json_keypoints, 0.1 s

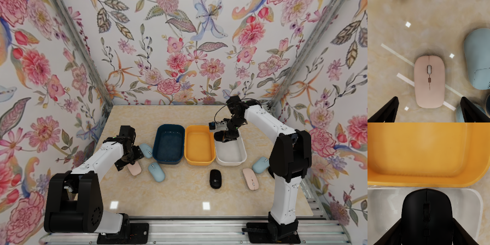R 419 -156 111, 8 24 -97, 100 2 8, 59. L 295 326 70, 21 14 -97, 56 -83 0, 82. Camera -53 62 793, 64 -1 -77, 0 -100 0
{"right": {"points": [410.0, -185.1, 227.2, 380.1, -156.6, 107.8, 458.6, -155.4, 114.4]}, "left": {"points": [270.5, 308.7, 186.4, 323.7, 283.7, 70.0, 266.6, 368.3, 70.5]}}

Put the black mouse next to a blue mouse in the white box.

{"right": {"points": [451.9, -217.5, 225.3, 442.8, -187.6, 107.9, 481.0, -187.4, 111.2]}, "left": {"points": [270.3, 308.6, 186.4, 323.4, 284.1, 70.0, 266.9, 367.9, 70.5]}}
